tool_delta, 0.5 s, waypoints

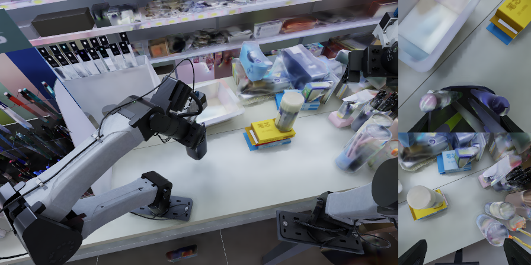R 373 314 388, 10 87 48, 98 0 -21, 92. L -57 470 378, 33 84 44, 80 0 -60, 64. Camera 630, -7 77 63, 100 9 0

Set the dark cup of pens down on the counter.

R499488510501499497500 L476431494504502494485
